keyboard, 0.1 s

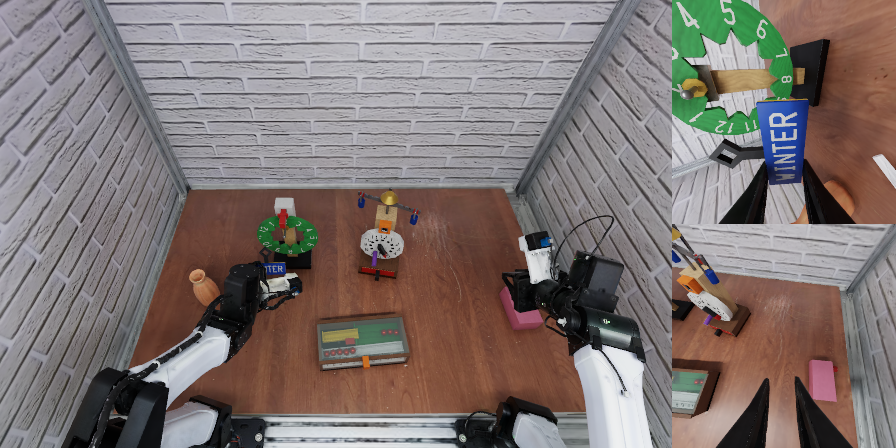R 374 656 376, -15 63 76, 98 0 20, 26. L -198 768 456, -2 48 87, 2 88 -48, 33. Camera 896, 0 79 62, 100 0 0

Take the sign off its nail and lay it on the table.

R> x1 L> a5 f2 k4 x5
